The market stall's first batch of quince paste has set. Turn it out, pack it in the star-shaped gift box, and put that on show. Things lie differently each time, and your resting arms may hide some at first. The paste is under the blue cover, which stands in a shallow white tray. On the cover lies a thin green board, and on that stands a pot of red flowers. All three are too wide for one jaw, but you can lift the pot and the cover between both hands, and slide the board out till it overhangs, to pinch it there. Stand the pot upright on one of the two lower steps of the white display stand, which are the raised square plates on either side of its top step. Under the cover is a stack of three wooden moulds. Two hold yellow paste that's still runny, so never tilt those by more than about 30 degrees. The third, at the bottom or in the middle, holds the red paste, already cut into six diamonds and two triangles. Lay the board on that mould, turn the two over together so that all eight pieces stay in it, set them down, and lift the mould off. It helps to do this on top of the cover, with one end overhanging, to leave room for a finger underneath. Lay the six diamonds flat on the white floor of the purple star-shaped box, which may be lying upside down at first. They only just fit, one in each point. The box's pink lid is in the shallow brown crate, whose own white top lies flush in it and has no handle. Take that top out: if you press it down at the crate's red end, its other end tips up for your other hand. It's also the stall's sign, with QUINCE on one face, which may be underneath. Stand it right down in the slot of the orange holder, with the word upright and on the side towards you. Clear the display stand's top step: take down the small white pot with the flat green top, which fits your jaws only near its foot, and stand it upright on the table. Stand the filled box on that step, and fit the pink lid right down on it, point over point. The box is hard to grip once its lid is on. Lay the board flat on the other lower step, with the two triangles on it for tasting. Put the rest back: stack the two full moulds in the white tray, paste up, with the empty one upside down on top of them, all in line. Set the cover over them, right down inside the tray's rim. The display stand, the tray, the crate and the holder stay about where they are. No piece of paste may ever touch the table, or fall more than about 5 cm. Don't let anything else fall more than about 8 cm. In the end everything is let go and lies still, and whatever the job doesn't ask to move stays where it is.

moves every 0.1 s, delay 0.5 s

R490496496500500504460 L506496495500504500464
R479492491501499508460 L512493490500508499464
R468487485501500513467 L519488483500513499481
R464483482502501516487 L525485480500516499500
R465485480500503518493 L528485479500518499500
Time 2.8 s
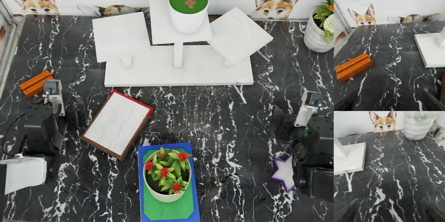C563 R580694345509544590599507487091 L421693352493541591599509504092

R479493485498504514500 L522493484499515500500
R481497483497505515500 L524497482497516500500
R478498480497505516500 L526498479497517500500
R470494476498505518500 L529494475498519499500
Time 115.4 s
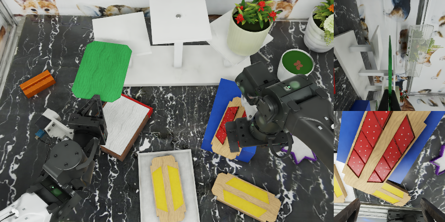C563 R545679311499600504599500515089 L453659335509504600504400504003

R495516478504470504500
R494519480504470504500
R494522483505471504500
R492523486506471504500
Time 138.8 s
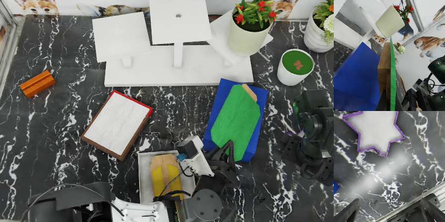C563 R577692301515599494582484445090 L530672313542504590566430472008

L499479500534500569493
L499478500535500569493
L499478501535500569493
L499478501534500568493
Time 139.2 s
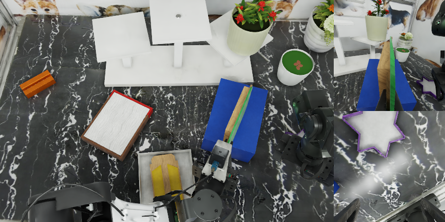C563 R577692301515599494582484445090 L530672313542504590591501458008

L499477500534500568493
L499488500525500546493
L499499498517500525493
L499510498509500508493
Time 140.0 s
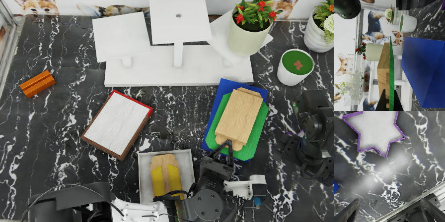C563 R577692301515599494582484445090 L532673312542504591500600495008

L498499497503499489493
L498496497502499489493
L498497497502499490493
L498495498502499492493
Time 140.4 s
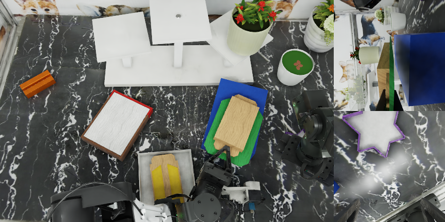C563 R577692301515599494582484445090 L531685312542506590491600497008

L498497498501500493493
L498499498501500494493
L498499497501500494493
L498501497501499495493
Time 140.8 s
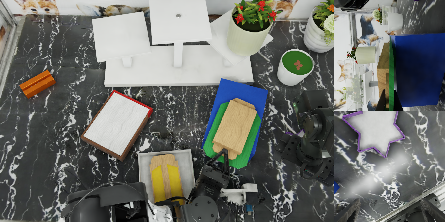C563 R577692301515599494582484445090 L531688312542504590494600498008

L498503497501499496493
L498503498501499496493
L498502498500499497493
L499501498
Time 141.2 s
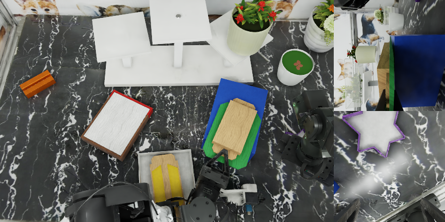C563 R577692301515599494582484445090 L531689312542503591496600499008

L499500498
L499500498
L499500498
L499500498
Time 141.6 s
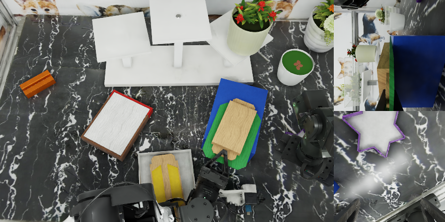C563 R577692301515599494582484445090 L531690312543501591499600499008

L499500498
L499500498
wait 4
L499500500500500499533
L499500500500500499533
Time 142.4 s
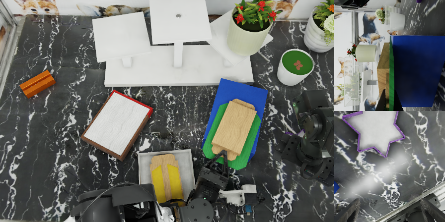C563 R577692301515599494582484445090 L531690312542501591500600499008

L500500500500500499524
hold
hold
hold
hold
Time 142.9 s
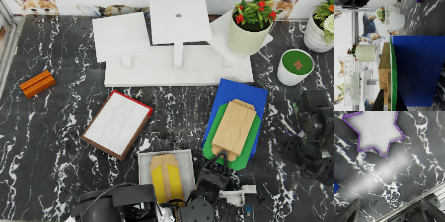C563 R577692301515599494582484445090 L531690312542501591500600499027

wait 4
R493493507503499502500 L498500494
R485486514505499503500 L497500489
R477477521507498505500 L496500486
R470470526508499507500 L496498486
R467470525507499509500 L495495489
R475480516504500507500 L495494493
R473483513502500507500 L494493494
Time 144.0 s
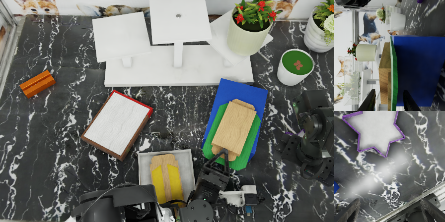C563 R577692301515599494582484445090 L531690311542501591501600499039

R469481512501499507500 L494491493
R462476517502498508500 L494490490500499499500
R470481514502499507500 L495488492
R469490513498499505500 L493484492499500498500
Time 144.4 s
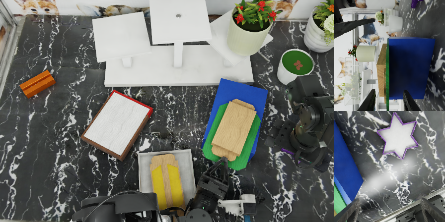C563 R569683309511599505585493447090 L531691306543501590499600499039

R465498514495497503500 L491481492498500497500
R457500519495495502500 L489481491497501497500
R456504523497495503500 L482479493493502498500
R459506525499497505500 L474478495490503499500
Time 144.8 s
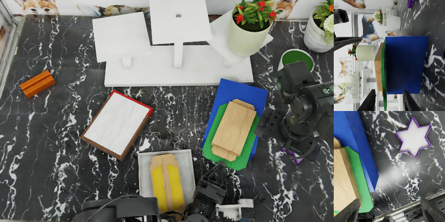C563 R559676315505599510587501451090 L529693303543502590497600499039

R464508525501498506500 L471477498488503499500
R471513521501499506500 L469484506486503500500
R476517518502500506500 L466496514484503502500
R479519516502500506500 L460505520482503505500
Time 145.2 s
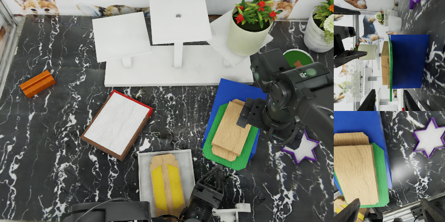C563 R549676320504600506590499456090 L526689301544504590499600496039

R484515513502500505500 L472508513485503505500
R488512508501500504500 L475510512485504504500
R490508506 L474513515483503504500
R492506504 L466512521481502503500
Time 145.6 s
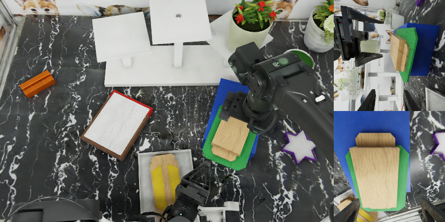C563 R542679324502600505591500458090 L517680301546511588502599487039

R492505503 L473507515485502502500
R493506502 L475508511485503501500
R494505502 L473512512483503501500
R496505501 L466509518481502499500
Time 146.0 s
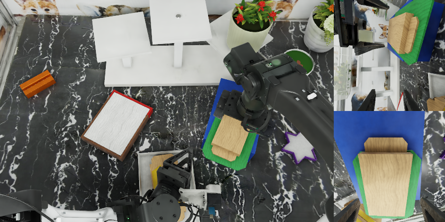C563 R540682327500600507591503459090 L508680308546523586501596473039

R498502501 L463504520481500496500
L467501517481502494500
L471498516481503493500
L484495509487504494500
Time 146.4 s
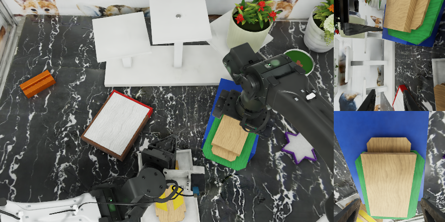C563 R539682327498600507591504459090 L499680316544535583501592461039

L485491509488504492500
L482491510488504490500
L473486518487501488500
L483485512491502489500
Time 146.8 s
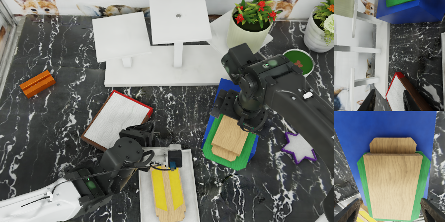C563 R538683328497600507591506458090 L485682325540548578506584446039

L487487510492503488500
L485491512491503487500
L478492518490502487500
L484492515492502489500
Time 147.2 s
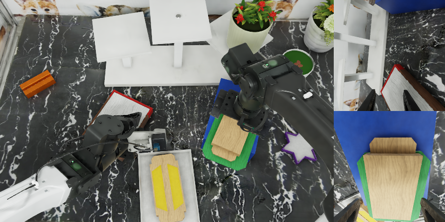C563 R538683328497600507591506458090 L476683332541556572512575435039

L493498509493504490500
L498502505494504490500
L499504507494503491500
L497500509496501492500
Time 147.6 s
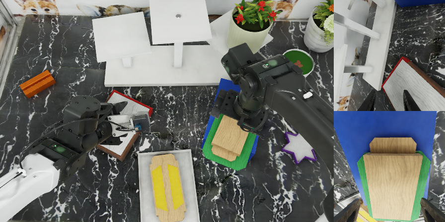C563 R538683328497600507591506458090 L467681338543558569522568430039

L499494510499502493500
L500491509500502493500
L499491509501502493500
L499491509501502494500
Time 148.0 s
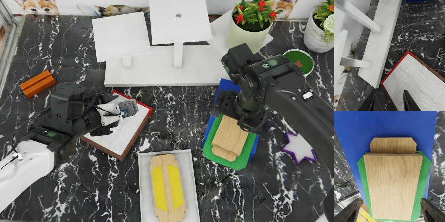C563 R538683328497600507591506458090 L462685343547561564529558423039

L499492509501501494500
L500491508501501495500
L501490506501502495500
L502488505502502496500
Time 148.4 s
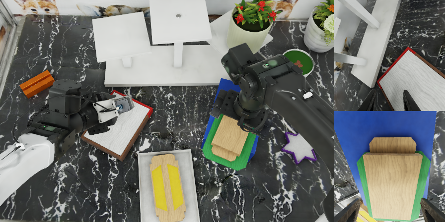C563 R538683328497600507591505458090 L460687345548562562531554422039

L502487504502502496500
L502487504502502497500
L502488504502502497500
L502488503502502497500
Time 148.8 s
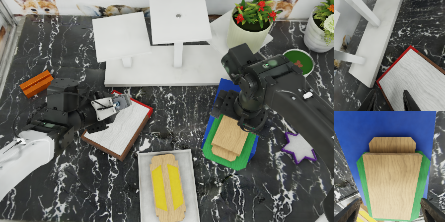C563 R538683328497600507591505458090 L459689347549562561533551421039

L502492501
L501495500
L501496500
L500497500
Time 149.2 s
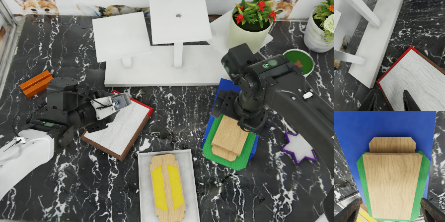C563 R538683328497600507591505458090 L459688347550561561534551421039

hold
hold
hold
hold
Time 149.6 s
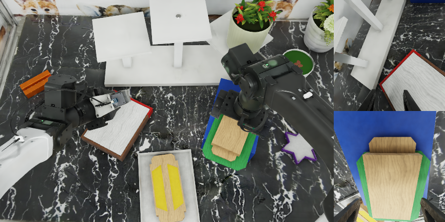C563 R538683328497600507591505458090 L460686348553559561534551421039

hold
hold
R500505500498500499500
R500509500497500498500
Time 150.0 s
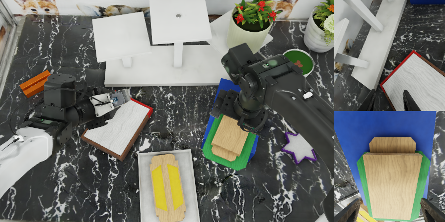C563 R538683328497600507591505458090 L460686348553559561534551421039

R501511499496500498500
R501509498497500498500
R501508498497500498500
R501508498497500498500
R502511498496500498500
R502511498496500498500
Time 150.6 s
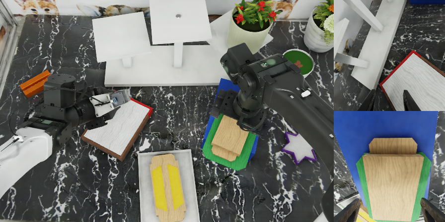C563 R538684328498600505591504458090 L460686348553559561534551421039

R501507498497500498500
R501504498
R501502498
R501501498
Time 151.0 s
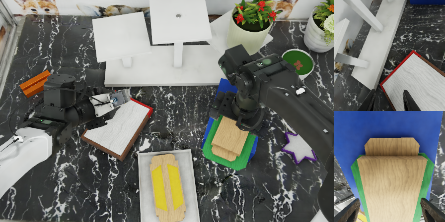C563 R538687328499600503591502458090 L460686348553559561534551421039

R501501498
R501501498
R501501498
hold
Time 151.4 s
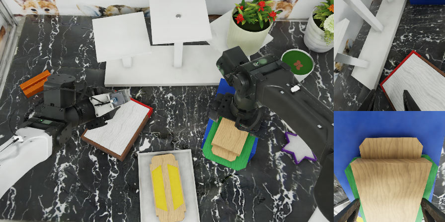C563 R538689328501600500591499458090 L460686348553559561534551421039

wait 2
R500501500500500500469
R500501500500501500469
R500501500500500500483
R500501499500500500485
R500501500500500500485
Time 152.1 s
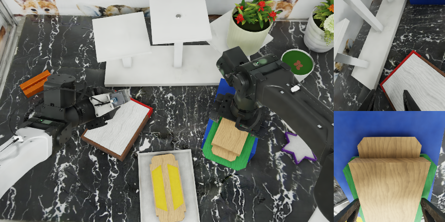C563 R538689328501600500591499458090 L460686348553559561534551421039

R500501500500500500485
R500497499501500501490
R500493499502500501490
R500489499503500502490
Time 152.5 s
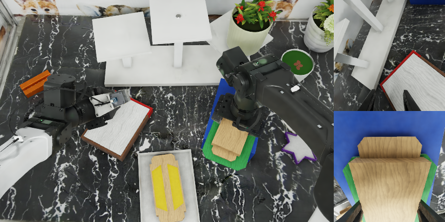C563 R538689328501600500591499458075 L460686348553559561534551421039

R500485499504500503490
R499476498507500504490
R497467496509499505490
R487468485507495503490
R477474475503491501490
R471481470499489499490
R469485470498489498490
R470486472499489498490
R469490472499488497490
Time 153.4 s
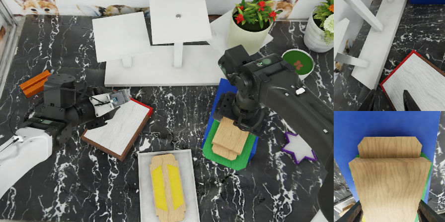C563 R538685327500600503591502459075 L460686348553559561534551421039

R480494480499492498490
R479498482499492498490
R476501482499491499490
R468502479500489499490
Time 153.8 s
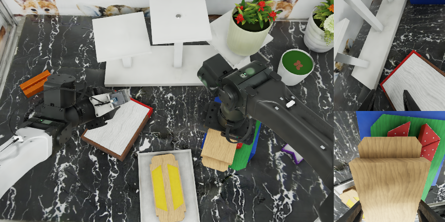C563 R527681318501600503596500471075 L460686348553559561534551421039

R474500484500491500490
R475503484501492501490
R474506484501491502490
R468510481501489502490
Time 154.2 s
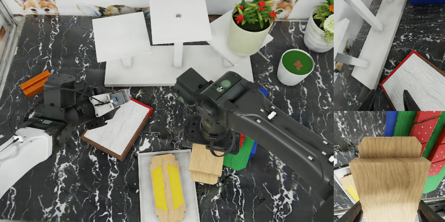C563 R519680311503600501599497483075 L460686348553559561534551421039

R473509485501491502490
R475513486500492503490
R476516486500493505490
R475520483500492505490
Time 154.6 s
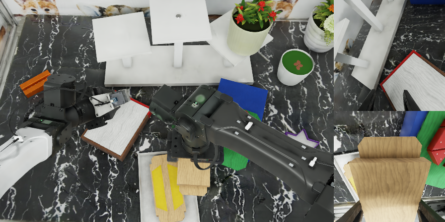C563 R510682304505600500600496495075 L460686348553559561534551421039

R477525481499492504490
R480524485499493504490
R484520491499496504490
R487515494499497504490
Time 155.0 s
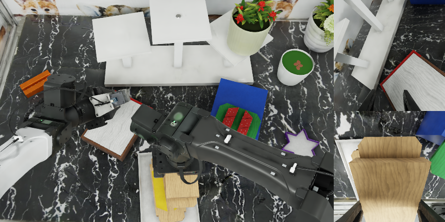C563 R502686298504600501600495506075 L460686348553559561534551421039

R489513496499498504490
R492512497499498503490
R495512497
R496511498
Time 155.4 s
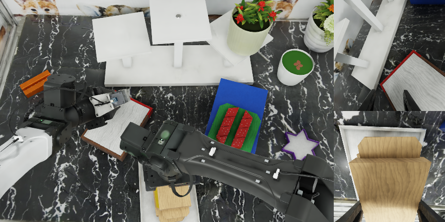C563 R497693293504600501599496514075 L460686348553559561534551421039

R496510497
R496510498
R496510498
R496508497
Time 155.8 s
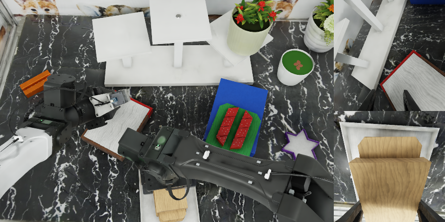C563 R495697293502600502599498515075 L460686348553559561534551421039

R497505497
R497503497
R497503497
R497503497
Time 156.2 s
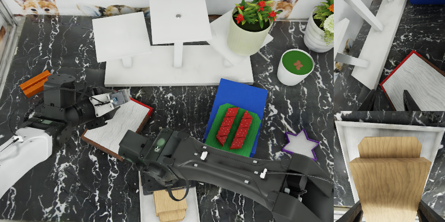C563 R495700293502600502599498515075 L460686348553559561534551421039

R497503497
R497503497
R498502498
R499502498
R499502498
R500502499500500500516
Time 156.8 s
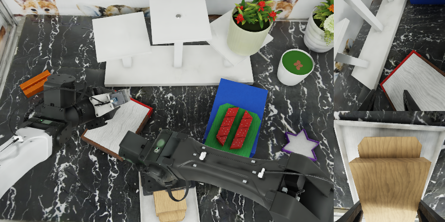C563 R495701293502600501599498515075 L460686348553559561534551421039

R500502499499500500516
R500501498499500500513
R500499500
hold
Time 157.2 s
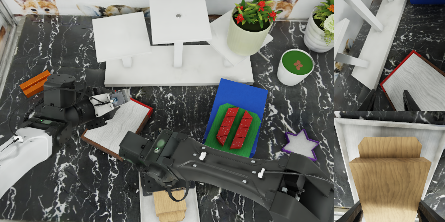C563 R495701293501600501599499516075 L460686348553559561534551421039

hold
hold
hold
R500498501
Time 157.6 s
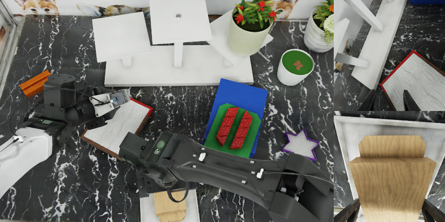C563 R494702292500600501599500516090 L460686348553559561534551421039

R500498501
R500498501
R499498501
hold
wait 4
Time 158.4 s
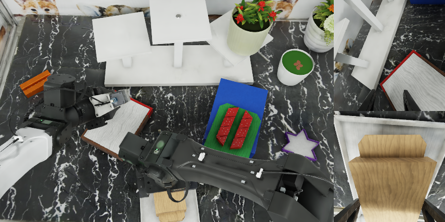C563 R494702292501600500599499516090 L460686348553559561534551421039

R502488501501501500500
R503476502
R514466508503506499500
R527459513505510499500
R539461517505515498500
R544462521506517498500
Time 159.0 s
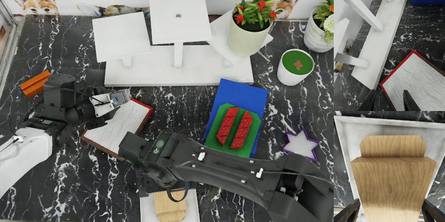C563 R494701292501600500599499516090 L460686348553559561534551421039

R545468521506517497500
R545475520504517497500
R546479520503517497500
R546481520502518497500
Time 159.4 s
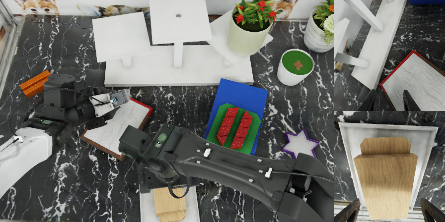C563 R497694294502600500599498512090 L460686348553559561534551421039

R547484519501517498460
R546486519500517500460
R545487518500516501465
R542490515501513503486
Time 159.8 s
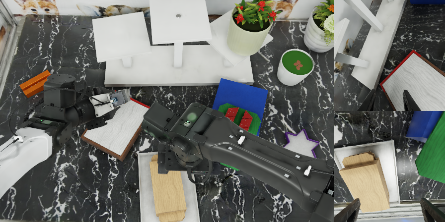C563 R509685301503600503600497494090 L460686348553559561534551421039

R535494511502510504493
R528496507503507505500
R521496507504505506500
R514497507504503505500
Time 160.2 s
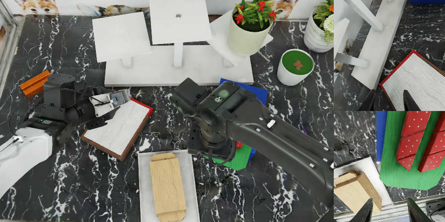C563 R522681309505600502597496475048 L460686348553559561534551421039

R509500506504501505500
R505503504504500504500
R504505502504500503500
R503504503504500503500
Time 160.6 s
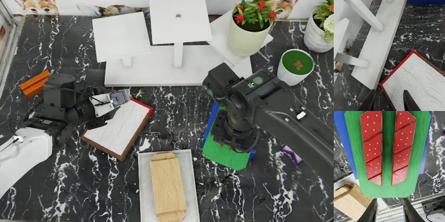C563 R534680313503600501592498462038 L460686348553559561534551421039

R503504504504501504500
R504504504504501504500
R504502504504501503500
R502499503504500503500
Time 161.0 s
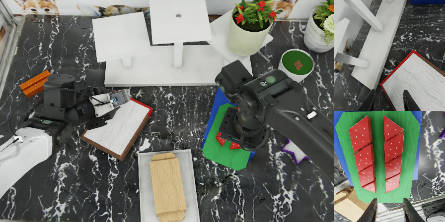C563 R537682315501600502591500459038 L460686348553559561534551421039

R500497502505500503500
R500497501504500502500
R501496500504500502500
R501496500503500502500
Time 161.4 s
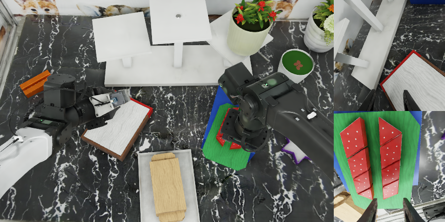C563 R538684315500600502591501458038 L460686348553559561534551421039

R501496500503500502500
R500498501
hold
hold
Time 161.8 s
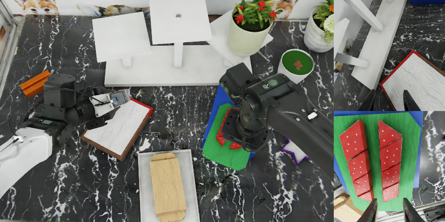C563 R538685316499600503591502458038 L460686348553559561534551421039

hold
hold
R501504499498500499500
R501507499497500498500
